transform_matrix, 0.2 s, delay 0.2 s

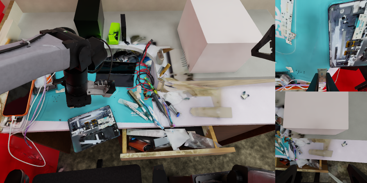R 277 -352 309, 48 1 -88, 0 -100 -1, 92. L 292 148 65, -6 22 -97, -98 -20 2, 14. Camera 62 -5 553, 47 -9 -88, -10 -99 5
right matrix: 0.876 -0.001 0.482 0.277 -0.004 -1.000 0.005 -0.352 0.482 -0.007 -0.876 0.309; gripper: 0.092
left matrix: 0.188 -0.980 -0.063 0.292 -0.956 -0.197 0.216 0.148 -0.224 0.020 -0.974 0.065; gripper: 0.014

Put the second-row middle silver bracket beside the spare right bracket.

right matrix: 0.876 -0.002 0.483 0.276 -0.005 -1.000 0.005 -0.352 0.483 -0.007 -0.876 0.310
left matrix: 0.271 -0.960 -0.074 0.243 -0.938 -0.281 0.203 0.121 -0.216 0.014 -0.976 0.046; gripper: 0.012
